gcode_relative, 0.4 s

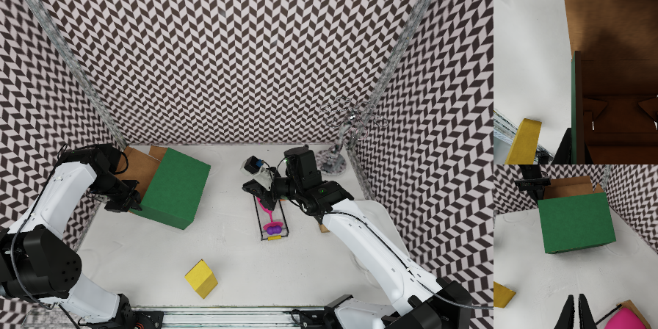R 304 -50 272, 33 82 -47, 94 -34 6, 7. L 302 305 159, 1 -25 -97, 98 -18 6, 4. Camera -42 -53 797, 64 0 -77, 0 -100 -1

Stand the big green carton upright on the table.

T1 G91 G1 X-0.8 Y-4.7 Z3.1 A0.3 B0.1 C-0.2 S0.0
T2 G91 G1 X1.6 Y-37.5 Z18.5 A12.4 B-1.5 C-13.5 S0.0
